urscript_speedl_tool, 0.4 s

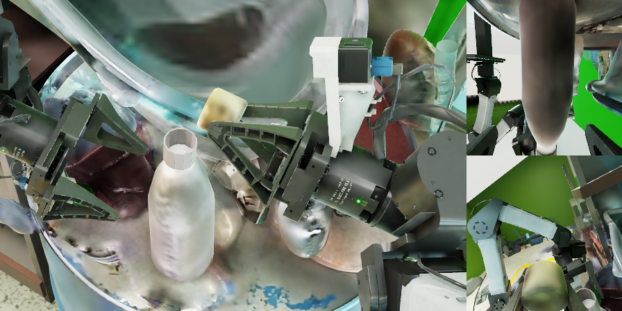R 39 459 362, -92 -12 36, 28 44 85, 37. L -61 633 413, 92 31 -24, 25 1 97, 91. Camera 784, 8 81 58, 100 -10 0

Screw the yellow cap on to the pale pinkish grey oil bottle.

speedl(in_tool([0.000, 0.000, 0.000, 0.00, 0.00, 0.00]), a=5) # right
rq_move(255) # right
speedl(in_tool([0.001, 0.001, 0.025, -0.01, 0.00, -0.01]), a=5) # left
rq_move(2) # left
